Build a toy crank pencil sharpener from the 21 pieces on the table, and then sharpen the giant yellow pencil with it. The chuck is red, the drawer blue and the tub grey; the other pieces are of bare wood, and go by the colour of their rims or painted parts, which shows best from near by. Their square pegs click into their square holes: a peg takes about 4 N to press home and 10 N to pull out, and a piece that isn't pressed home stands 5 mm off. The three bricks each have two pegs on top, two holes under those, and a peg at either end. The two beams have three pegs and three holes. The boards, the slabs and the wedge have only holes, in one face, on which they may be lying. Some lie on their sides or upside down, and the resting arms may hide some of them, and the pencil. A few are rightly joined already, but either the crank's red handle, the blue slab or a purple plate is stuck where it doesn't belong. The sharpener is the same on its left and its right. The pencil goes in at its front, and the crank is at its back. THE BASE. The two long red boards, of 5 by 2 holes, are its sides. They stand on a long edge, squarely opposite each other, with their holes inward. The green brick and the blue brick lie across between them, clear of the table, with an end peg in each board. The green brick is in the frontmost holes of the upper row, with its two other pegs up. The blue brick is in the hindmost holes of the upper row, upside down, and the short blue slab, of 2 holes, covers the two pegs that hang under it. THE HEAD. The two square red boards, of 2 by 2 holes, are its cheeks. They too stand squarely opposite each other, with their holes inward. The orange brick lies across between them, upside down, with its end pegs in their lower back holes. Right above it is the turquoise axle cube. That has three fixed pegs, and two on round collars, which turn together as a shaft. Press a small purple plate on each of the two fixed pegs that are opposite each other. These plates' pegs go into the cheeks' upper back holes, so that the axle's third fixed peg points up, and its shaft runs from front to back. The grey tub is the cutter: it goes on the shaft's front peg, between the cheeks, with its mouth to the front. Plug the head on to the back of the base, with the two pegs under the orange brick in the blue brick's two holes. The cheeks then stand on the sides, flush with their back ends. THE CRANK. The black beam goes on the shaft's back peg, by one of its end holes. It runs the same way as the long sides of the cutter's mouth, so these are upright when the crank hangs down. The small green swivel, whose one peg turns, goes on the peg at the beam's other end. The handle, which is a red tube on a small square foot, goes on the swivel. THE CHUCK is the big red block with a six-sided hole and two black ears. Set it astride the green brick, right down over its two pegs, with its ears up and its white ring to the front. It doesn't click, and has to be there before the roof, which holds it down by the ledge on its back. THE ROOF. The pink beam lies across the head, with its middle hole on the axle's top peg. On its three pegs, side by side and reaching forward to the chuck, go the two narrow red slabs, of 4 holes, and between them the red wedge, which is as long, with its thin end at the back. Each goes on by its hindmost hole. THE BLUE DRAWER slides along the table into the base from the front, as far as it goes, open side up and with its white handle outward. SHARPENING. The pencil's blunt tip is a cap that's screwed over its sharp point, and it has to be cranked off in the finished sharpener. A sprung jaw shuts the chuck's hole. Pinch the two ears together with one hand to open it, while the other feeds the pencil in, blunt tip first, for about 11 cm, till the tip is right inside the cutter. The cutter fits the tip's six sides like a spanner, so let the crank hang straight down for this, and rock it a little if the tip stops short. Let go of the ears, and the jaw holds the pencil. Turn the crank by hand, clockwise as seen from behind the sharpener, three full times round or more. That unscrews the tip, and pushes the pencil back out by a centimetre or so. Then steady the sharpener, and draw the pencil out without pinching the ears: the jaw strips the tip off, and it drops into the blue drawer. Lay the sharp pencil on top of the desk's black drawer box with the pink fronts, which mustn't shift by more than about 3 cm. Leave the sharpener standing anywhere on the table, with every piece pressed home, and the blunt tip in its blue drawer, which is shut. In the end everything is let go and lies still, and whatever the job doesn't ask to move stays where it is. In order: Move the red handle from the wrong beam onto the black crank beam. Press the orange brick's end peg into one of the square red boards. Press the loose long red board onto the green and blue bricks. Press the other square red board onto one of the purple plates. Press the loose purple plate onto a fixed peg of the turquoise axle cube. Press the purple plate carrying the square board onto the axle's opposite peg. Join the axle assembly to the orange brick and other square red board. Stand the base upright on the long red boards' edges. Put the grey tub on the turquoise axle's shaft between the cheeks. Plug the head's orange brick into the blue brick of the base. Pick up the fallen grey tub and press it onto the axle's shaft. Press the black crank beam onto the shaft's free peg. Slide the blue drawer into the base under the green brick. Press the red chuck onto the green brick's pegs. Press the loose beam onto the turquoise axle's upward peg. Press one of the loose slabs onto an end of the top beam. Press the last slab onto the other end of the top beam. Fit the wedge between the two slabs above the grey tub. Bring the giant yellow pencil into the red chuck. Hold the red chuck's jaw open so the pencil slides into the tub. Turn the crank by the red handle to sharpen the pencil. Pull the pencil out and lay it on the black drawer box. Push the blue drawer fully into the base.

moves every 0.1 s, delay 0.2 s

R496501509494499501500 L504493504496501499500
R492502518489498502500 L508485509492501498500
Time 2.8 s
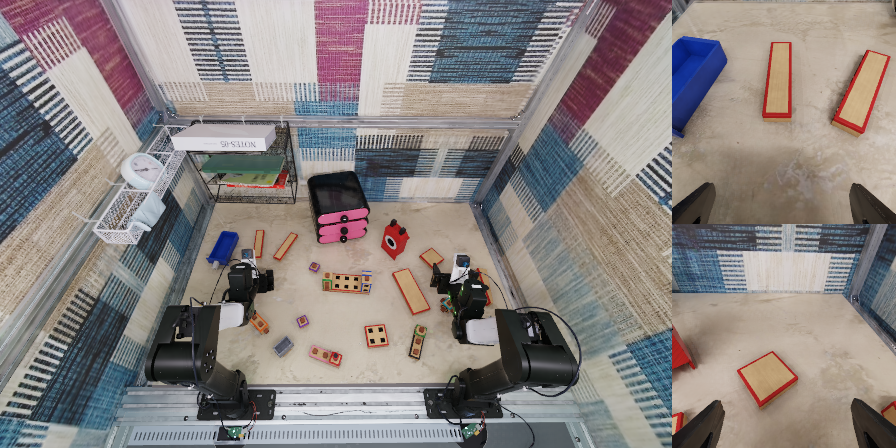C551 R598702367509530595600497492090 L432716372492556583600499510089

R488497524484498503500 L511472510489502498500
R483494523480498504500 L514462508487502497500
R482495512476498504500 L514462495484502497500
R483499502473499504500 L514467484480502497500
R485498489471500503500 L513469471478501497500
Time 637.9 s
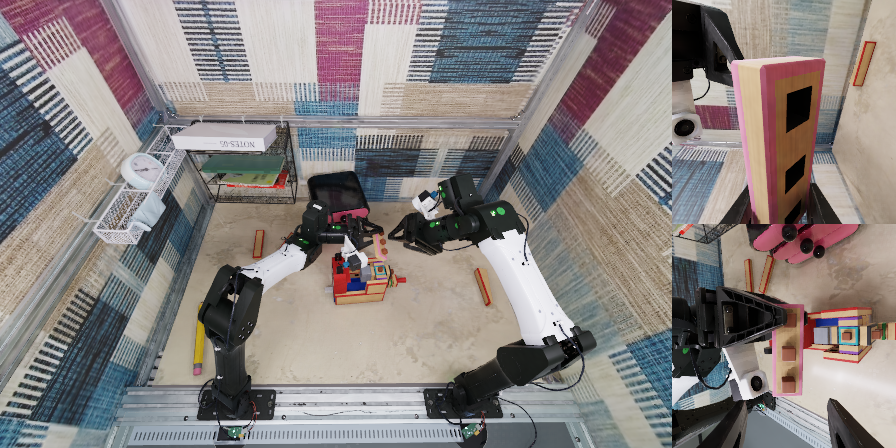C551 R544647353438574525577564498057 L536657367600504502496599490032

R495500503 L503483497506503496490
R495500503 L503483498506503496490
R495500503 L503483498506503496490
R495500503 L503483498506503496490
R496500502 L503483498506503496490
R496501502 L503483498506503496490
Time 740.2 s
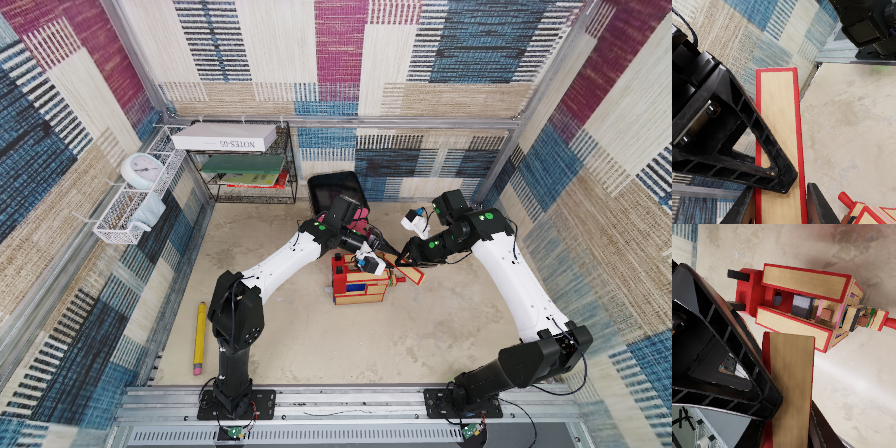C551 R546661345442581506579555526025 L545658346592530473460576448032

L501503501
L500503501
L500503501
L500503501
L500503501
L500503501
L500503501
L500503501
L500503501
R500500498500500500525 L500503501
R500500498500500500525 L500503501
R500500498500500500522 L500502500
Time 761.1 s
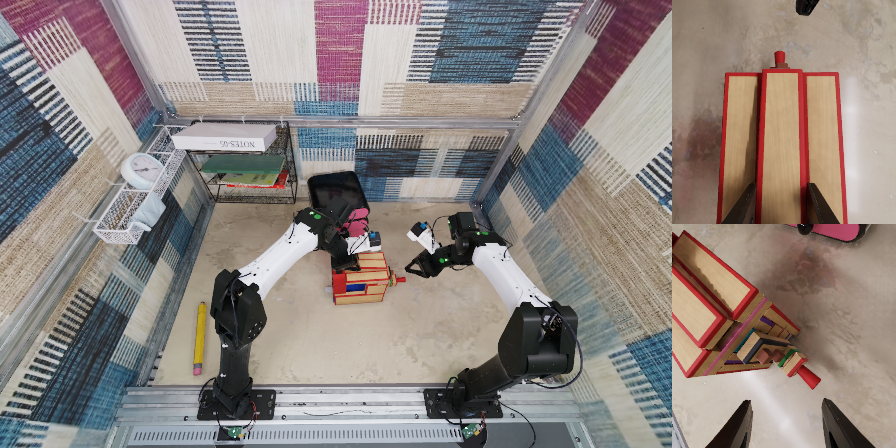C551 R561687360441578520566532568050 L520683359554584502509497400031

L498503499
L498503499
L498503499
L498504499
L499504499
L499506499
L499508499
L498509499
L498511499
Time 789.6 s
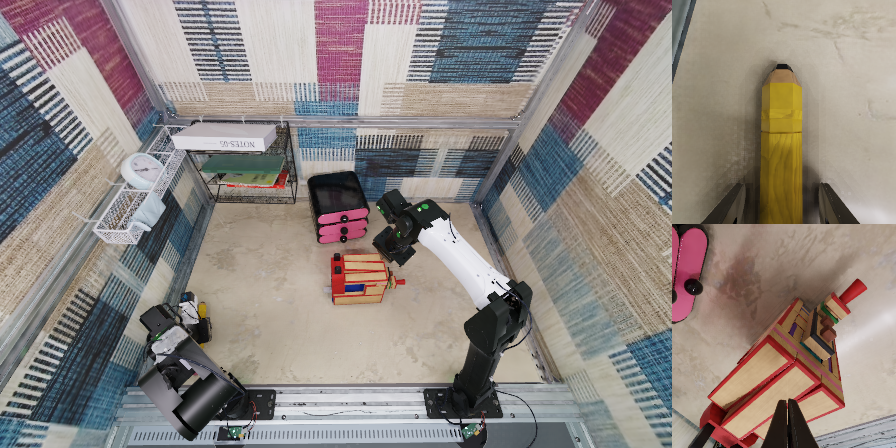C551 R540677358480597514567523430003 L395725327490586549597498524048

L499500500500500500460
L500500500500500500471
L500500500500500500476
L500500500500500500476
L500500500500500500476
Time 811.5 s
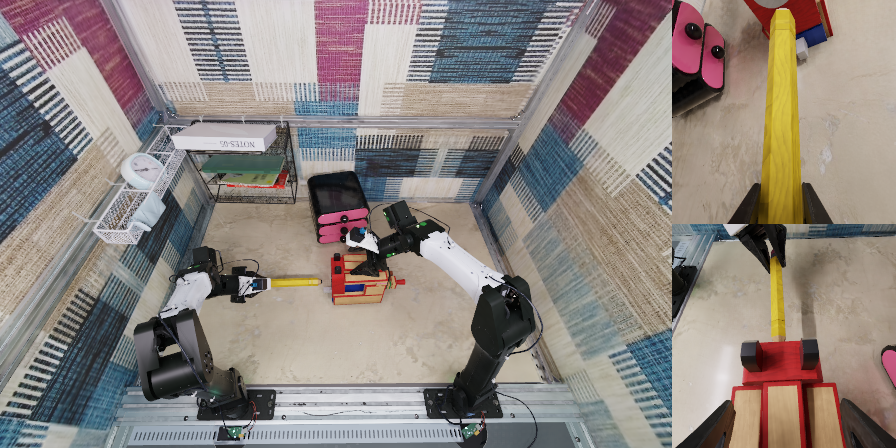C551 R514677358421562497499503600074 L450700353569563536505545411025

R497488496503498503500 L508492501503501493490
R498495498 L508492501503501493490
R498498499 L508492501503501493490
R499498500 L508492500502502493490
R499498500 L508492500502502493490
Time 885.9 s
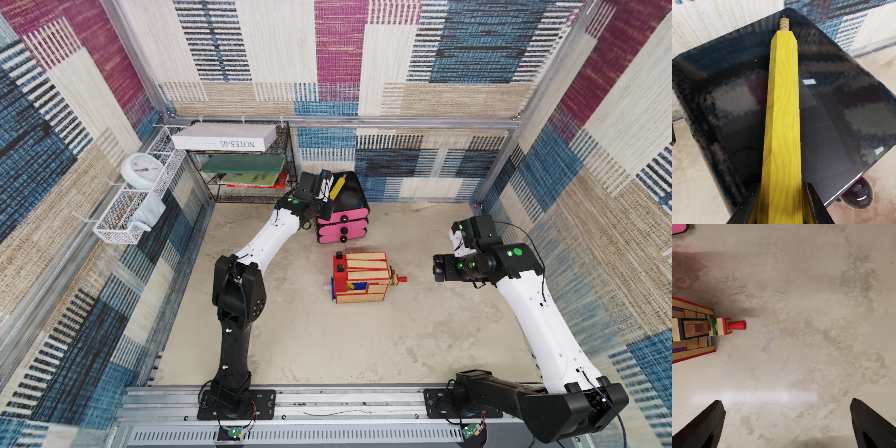C551 R583669344501592539600499498089 L495678414531566568592495462035

L501502499
L501502499
L501502499
L501502499
L501502499
L500502499
L498494495
L496486491
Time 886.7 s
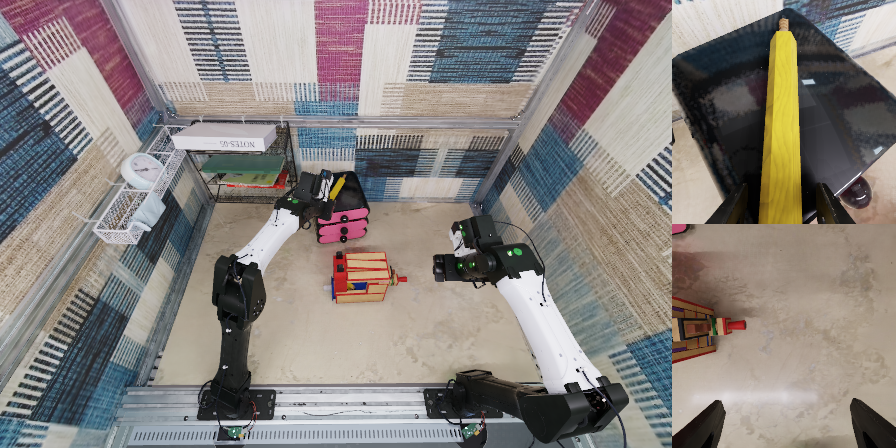C551 R583669344501592539600499498089 L495678414532566568592495462045

L494479487
L493472485
L495478489
L497487493
L497491493
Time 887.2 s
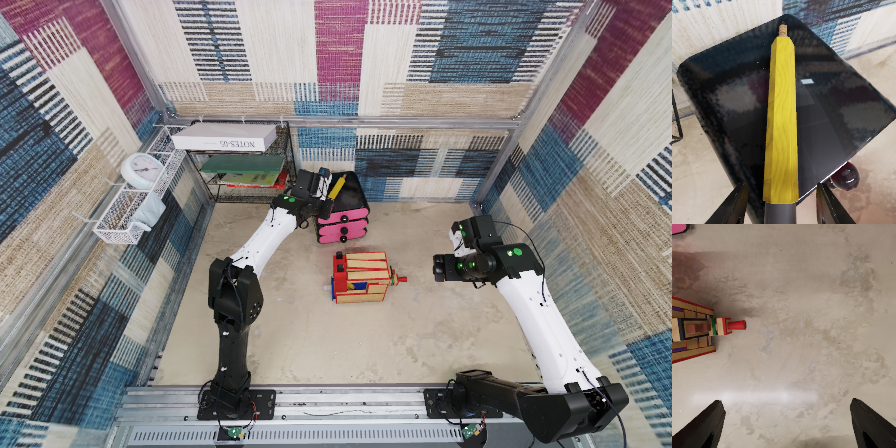C551 R583669344501592539600499498089 L494673411532566568592495461045

L496491491
L495485489
L494478487
L494475487
L494476486
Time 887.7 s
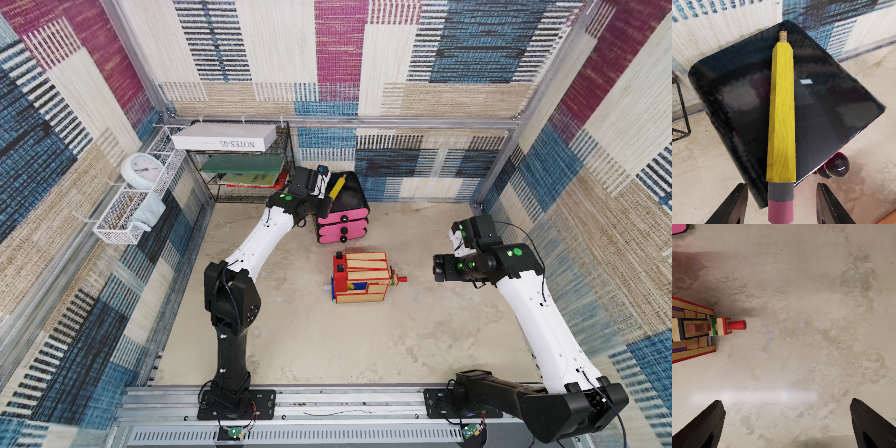C551 R583669344501592539600499498089 L492669408532567567592495461045

L494477486
L494478486498501502500
L494493483496510505500
L493510479493519508500
L492537469490533510461
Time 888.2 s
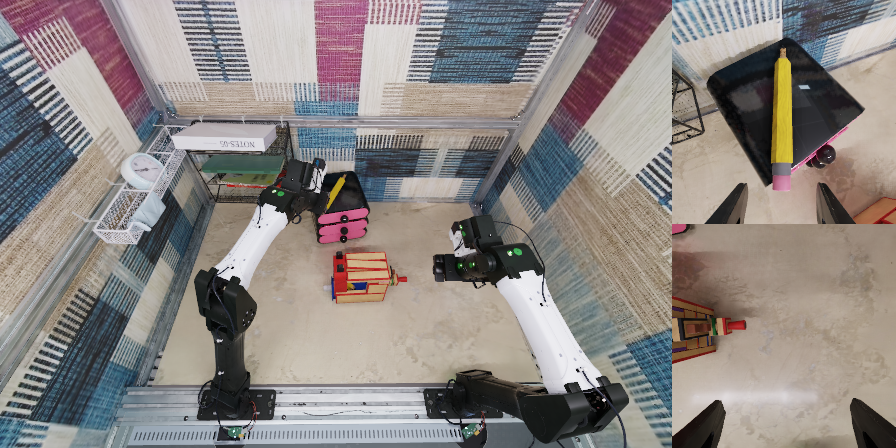C551 R583669344501592539600499498089 L491658404533565568592495460045

L493556461488544510461
L496573454489550506480
L501577452493552501500
L505576450498548495500
L507568454504543490500
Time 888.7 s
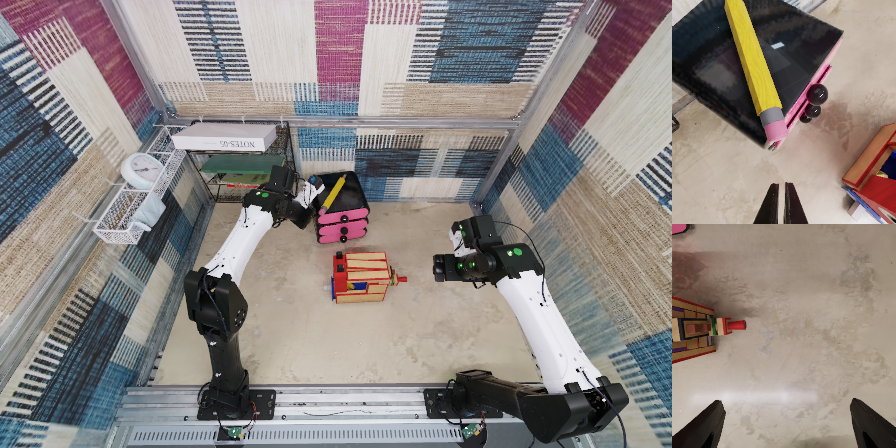C551 R583669344501592539600499498089 L484674394548576544570497429003

L507559454508536486500
L506553455511532483500
L506545454513527482500
L507539455513523482500
L509528461513519484500
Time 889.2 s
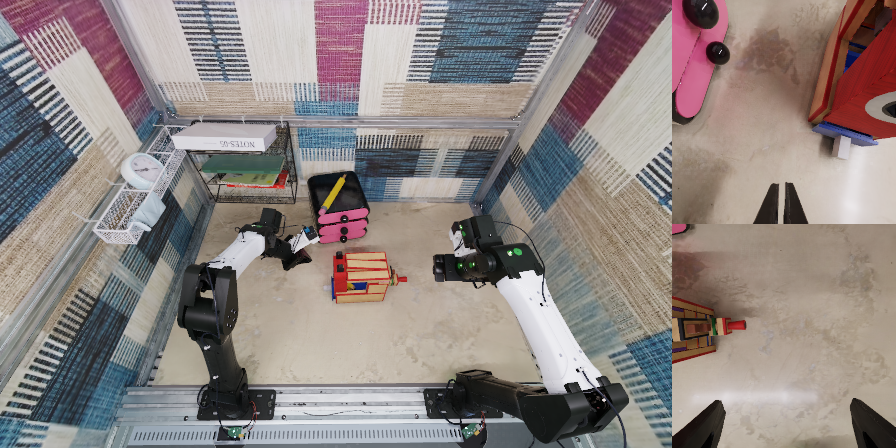C551 R583669344501592539600499498089 L482705373568572514532488406003

L510519468512515485500
L513512479510511488500
L514509485507508490500
L516507492504505493500
L517507494501503495500
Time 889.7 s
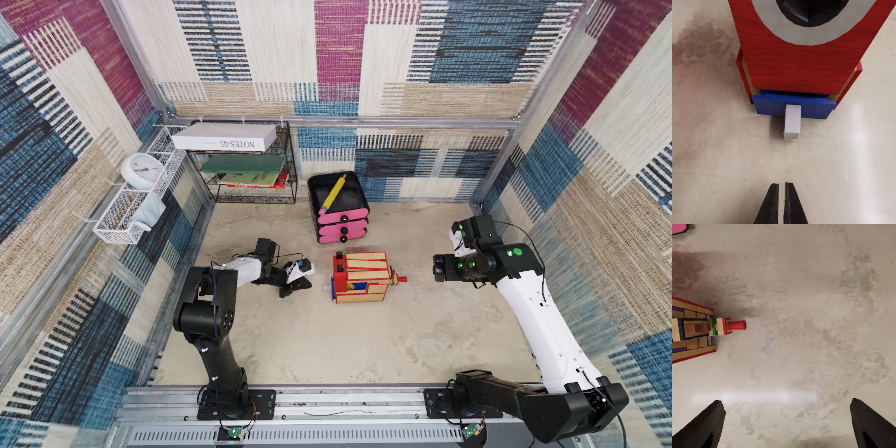C551 R583669344501592539600499498089 L483718359580560508513495401003

L514507493498503496500
L511507492495502496500
L507507491493501497500
L506508490492501497500
L505508489492501497500
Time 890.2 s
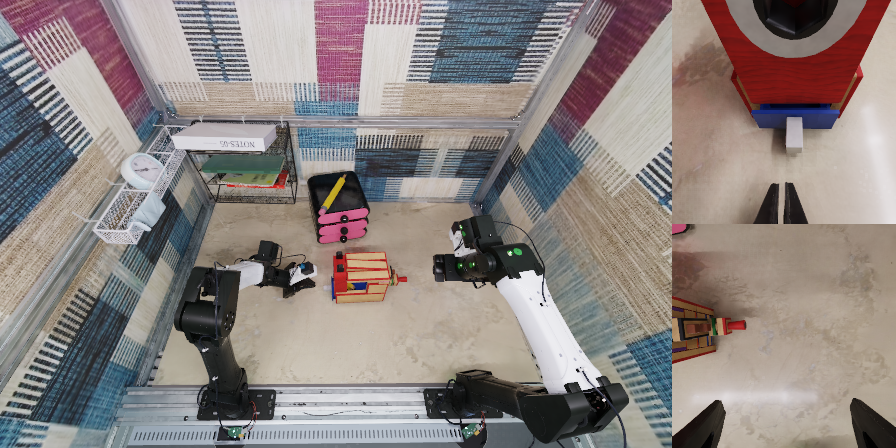C551 R583669344501592539600499498089 L486718360582556511510504401003

L505509488492501497500
L505509488492501497500
L505509488492501497500
L505509488491501498500
L505509488491501498500
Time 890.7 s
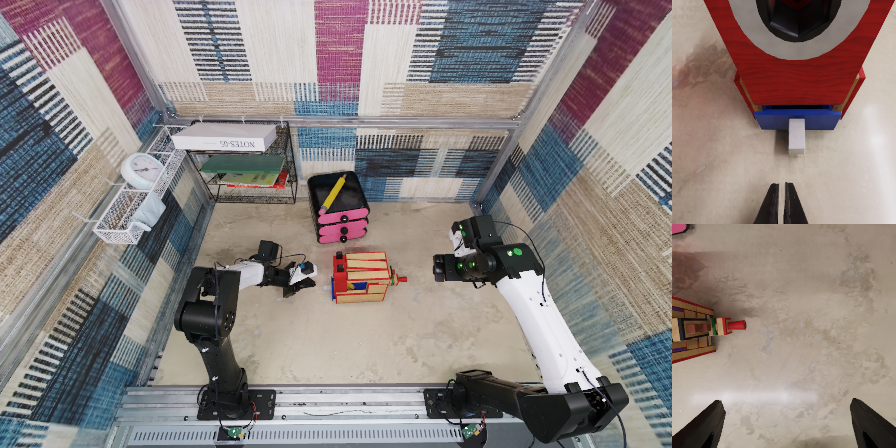C551 R583669344501592539600499498089 L486718361582556511510505401003

L505509488491501498500
L505509488491501498500
L505509487491501498500
L505509487491501498500
L505509488491501498500
L504509488492501498500
L503509489492501498500
L503509489492501498500
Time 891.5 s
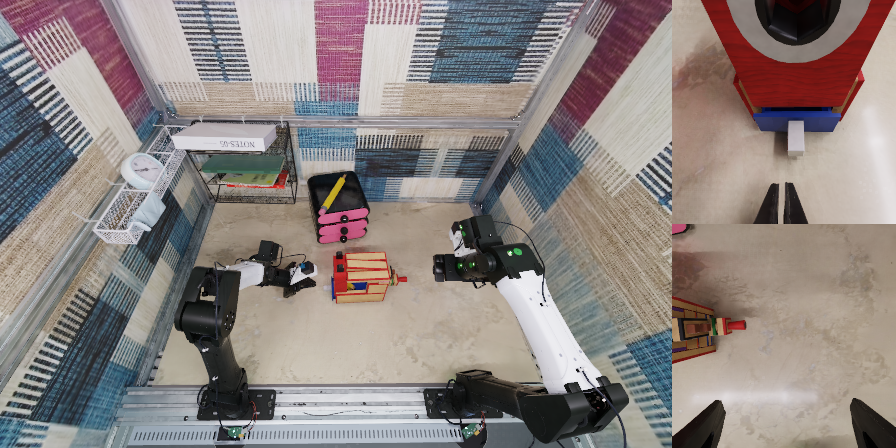C551 R583669344501592539600499498089 L487717361583555511510504401003

L503510489492501498500
L503510489492501499500
L503510489492501499500
L503510489492501499500
L503510489492501499500
L503510489492501499500
L503510489492501499500
L503509490493500499500
L502505493495500499500
L501502496497500499500
L500501498
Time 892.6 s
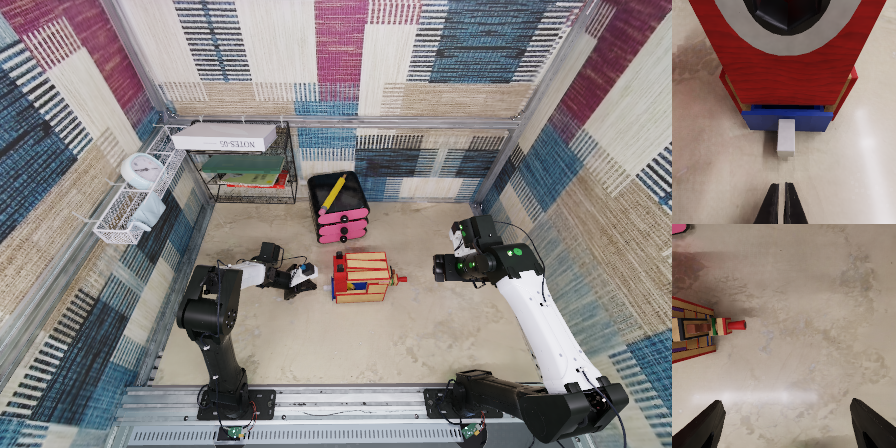C551 R583669344501592539600499498089 L487719358583555507510499400003

hold
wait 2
L504503500
L509506501
L513508501
L515508503
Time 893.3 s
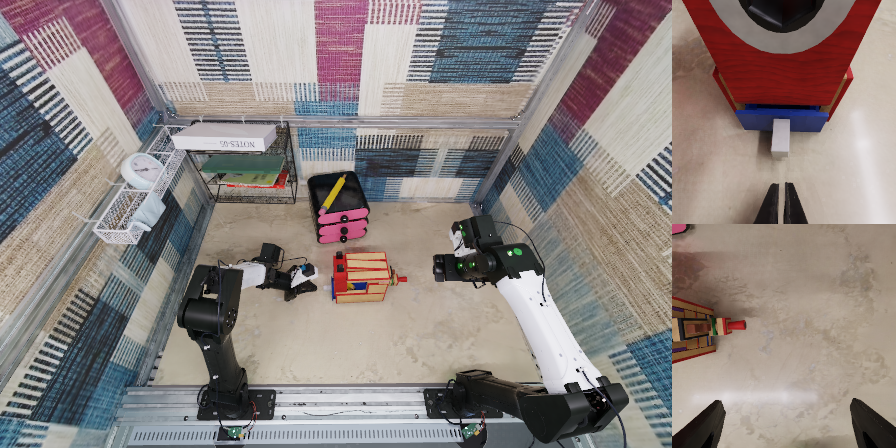C551 R583669344501592539600499498089 L488720358583555506509496401003

L513505505
L512502507
L510501507503499500500
L509501507503499501500
L508502507503499501500
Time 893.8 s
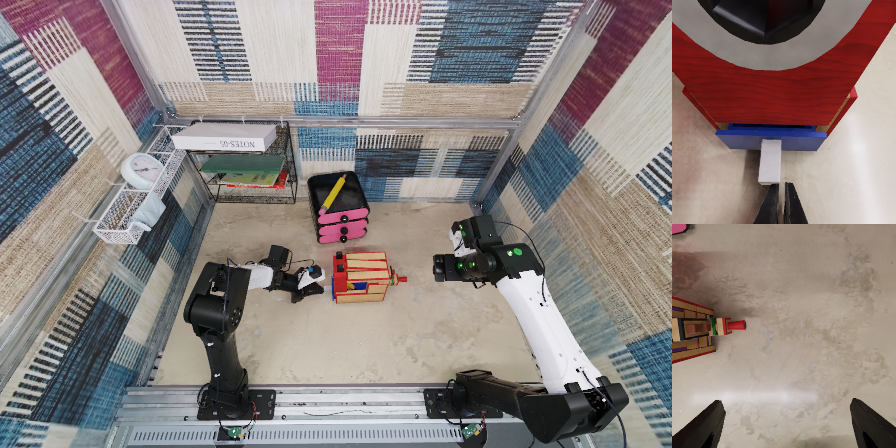C551 R583669344501592539600499498089 L494722357584554504508494400003

L507502507503499502500
L508501507504499502500
L508501507504499502500
L507501507504500501500
L506500506504500501500
